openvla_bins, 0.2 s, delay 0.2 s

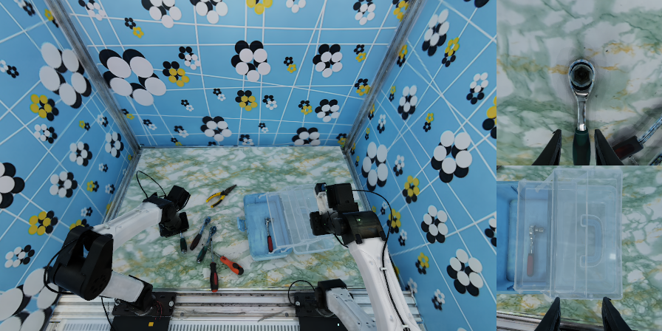R 230 182 731, -6 21 98, 99 -11 8, 39. L -279 259 890, -7 53 85, 94 -25 23, 33. Camera 901, -1 -63 -77

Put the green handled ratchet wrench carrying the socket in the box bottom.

128 128 128 128 128 128 109 127 134 132 126 127 128 94
